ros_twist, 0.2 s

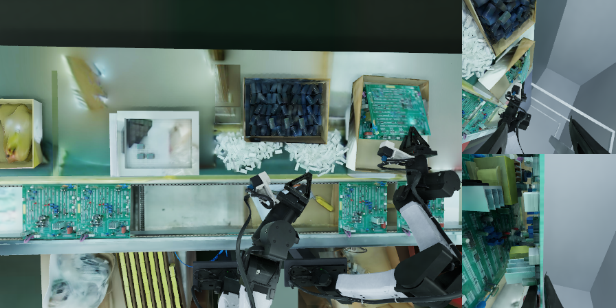R 498 -432 104, 97 -5 -24, 24 -2 97, 6. L 357 -31 256, 68 -64 -35, 52 8 85, 62. Camera 444 189 896, -2 -5 -100, -1 -100 5

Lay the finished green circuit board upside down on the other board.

right_twist: {linear: {x: 0.007, y: -0.001, z: 0.004}, angular: {x: 0.00, y: 0.10, z: -0.01}}
right_gripper: {position: 0.021}
left_twist: {linear: {x: 0.000, y: 0.000, z: 0.000}, angular: {x: 0.00, y: 0.00, z: 0.00}}
left_gripper: {position: 0.063}
